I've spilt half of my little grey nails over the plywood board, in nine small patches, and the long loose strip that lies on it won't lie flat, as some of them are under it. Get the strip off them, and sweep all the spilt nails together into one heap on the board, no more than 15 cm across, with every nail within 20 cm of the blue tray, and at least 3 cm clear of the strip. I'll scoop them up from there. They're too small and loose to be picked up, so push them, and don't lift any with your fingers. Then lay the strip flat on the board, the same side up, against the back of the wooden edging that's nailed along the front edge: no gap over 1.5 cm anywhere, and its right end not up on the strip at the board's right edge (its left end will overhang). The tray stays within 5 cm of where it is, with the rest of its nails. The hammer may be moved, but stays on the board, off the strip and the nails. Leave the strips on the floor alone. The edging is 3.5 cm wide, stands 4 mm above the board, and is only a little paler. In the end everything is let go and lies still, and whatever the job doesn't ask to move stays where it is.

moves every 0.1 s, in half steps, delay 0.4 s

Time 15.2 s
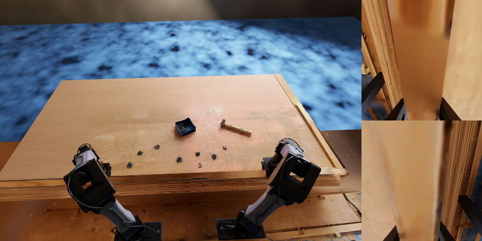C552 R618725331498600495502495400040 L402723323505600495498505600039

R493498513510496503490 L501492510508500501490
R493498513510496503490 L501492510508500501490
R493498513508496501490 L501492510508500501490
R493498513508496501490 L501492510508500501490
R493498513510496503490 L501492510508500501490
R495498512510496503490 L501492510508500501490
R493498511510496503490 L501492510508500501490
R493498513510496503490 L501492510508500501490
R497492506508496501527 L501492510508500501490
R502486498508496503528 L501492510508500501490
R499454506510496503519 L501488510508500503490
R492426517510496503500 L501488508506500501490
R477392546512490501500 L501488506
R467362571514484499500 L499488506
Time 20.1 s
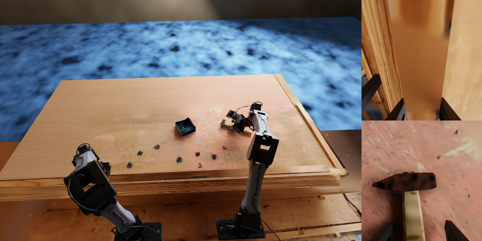C552 R583722416451578540549487586062 L401722324503600499497501600039

R482520494496494500500
R482520494496494500500
R482520494496496502500
R482520494496496502500
R482520494496496502500
R489506491494496501480
R493492487492496501480
R495490487492496499460
R499488494494496499467
R498486496498498500481
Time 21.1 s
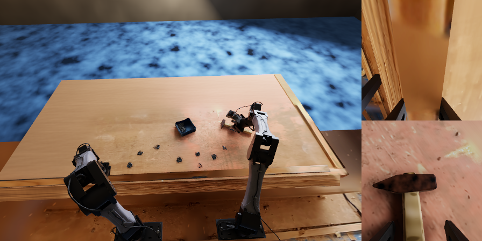C552 R582722416450577540548486587053 L401722324503600499497501600039

R498486496498500500487
R498486496498500500487
R498486496498500500487
R494414495502510500490
R490342495506520501490
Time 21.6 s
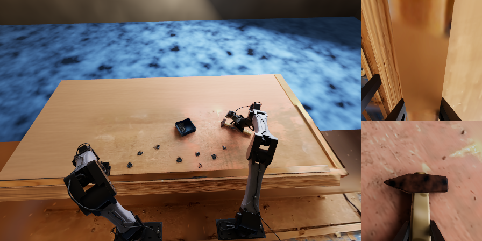C552 R582723415450578537547489588024 L401722324503600499497501600039

R489336485502534502490
R490330481502544502490
R489342487516546506490
R494362501528544505490
R494386497534548505490
R496396496538552504490
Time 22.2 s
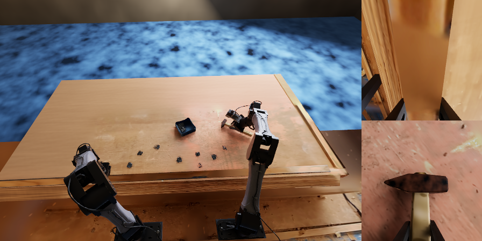C552 R581718410455583533557497582024 L401722324503600499497501600039

R491398485538558504490
R492392483540560504490
R493406489540552504490
R498426496536544503490
R503460510528526503490
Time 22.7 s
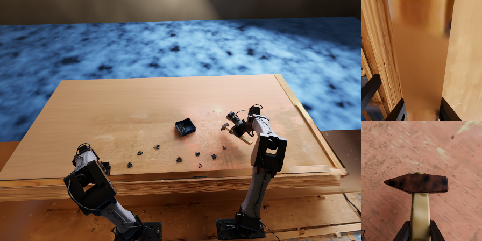C552 R579717396465585539577503563024 L401722324503600499497501600039

R504488518520512504490
R503482528522504502490
R503482532522502502490
R501498526518502504490
R498518516512502505490
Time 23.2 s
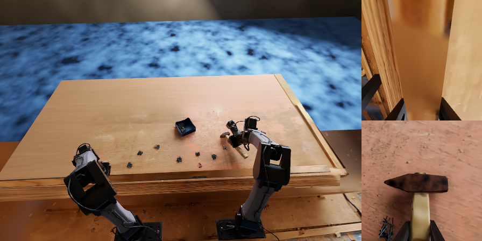C552 R577721384474586543589504545024 L401722324503600499497501600039

R498526518510502505514
R498526520508502505514
R498520518506502505511
R497520508
R498520502
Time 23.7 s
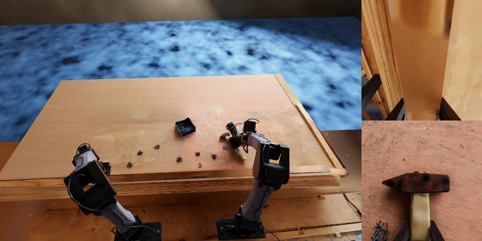C552 R577724385475585546589502545024 L401722324503600499497501600039

R498520500
R498520498
R498520498
R498520498
R498520498
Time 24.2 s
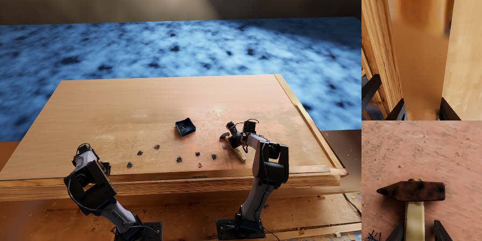C552 R577724388474583550589500545036 L401722324503600499497501600039

R498520498
R498520498
R498520498
R498520498
R498520498
R488484503504502502490
R479448508510504501490
R460438514514510501494
R446430517520516502500
R422432513520522504500
R406434513521528508500
R402444513517536510500
R405452509515544510500
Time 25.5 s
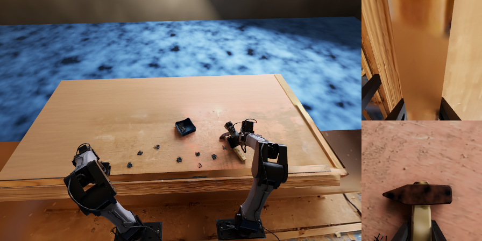C552 R573724387476584549590500544026 L401722324503600499497501600039

R415460506511552509500
R422466500507558509500
R430468495505564509500
R436470492505568507500
R447470489506574505500
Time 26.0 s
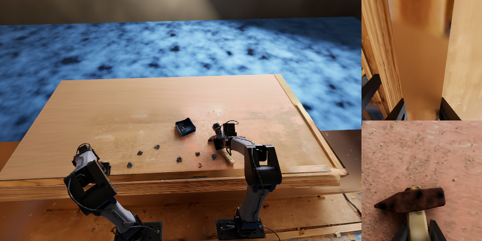C552 R555724384484585550595499533026 L401722324503600499497501600039

R453472489506578505500
R463474492506584503500
R471474491506586501500
R477474492508588499500
R479474488508586499500
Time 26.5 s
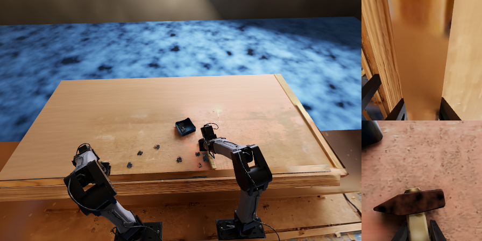C552 R538724379504586551600496498026 L401722324503600499497501600039

R481470490512584497500
R481470492512580497500
R482468496514574499500
R482468500514568499500
R486468503514560499500
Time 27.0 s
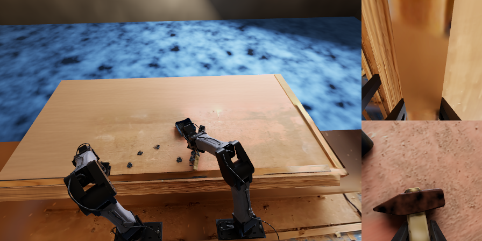C552 R531724377527586543591492459026 L401722325503600499497501600039

R485466505514554499500
R483468508514546499500
R483470510514540499500
R485472513516530502500
R487472513516522502500
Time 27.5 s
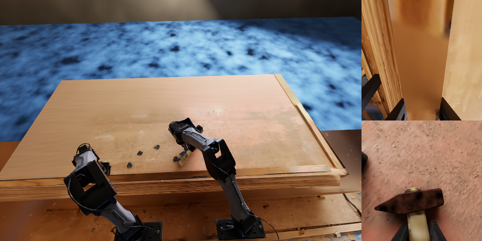C552 R524723378544584532567493426026 L401722325503600499497501600039

R495478506512514501500
R498484504510508499500
R498482504508508499483
R498482504506512499483
R497428510518500506487
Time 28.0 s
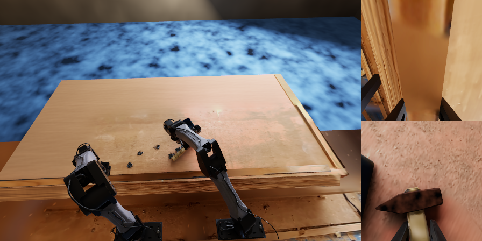C552 R520723381547584528555497416026 L401722325503600499497501600039

R501376510527488513488
R514374497529478515489
R518372496533472515489
R518400498531476515490
R520436500527482513490
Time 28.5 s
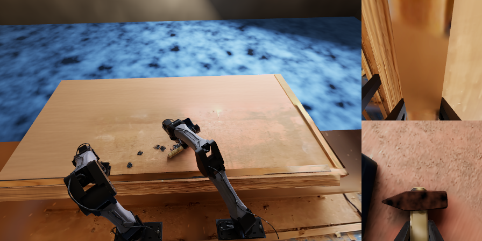C552 R520722381548583528554498416022 L401722325503600499497501600039

R518482504516492506490
R518514502508498499490
R509508509508502501490
R509508511508504501490
R509516511508504499490
